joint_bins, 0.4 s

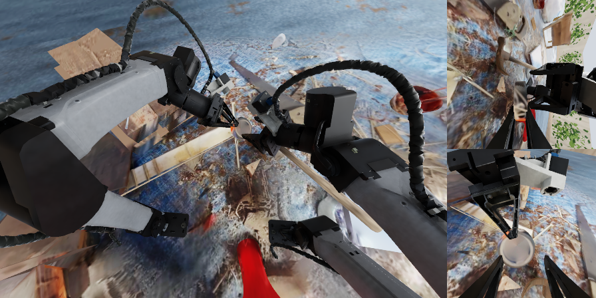R joints 17 62 42 -20 -32 -28, 272 -55 179, 46 70 -55, 85 -52 5, 63. L joints -16 99 77 -60 59 2, 283 0 179, -16 -84 -51, -29 -46 84, 17. Camera 56 1 554, 37 5 -93, 6 -100 -3

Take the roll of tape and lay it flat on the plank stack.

127 139 150 102 144 138 202 145 124 122 125 132 133 0
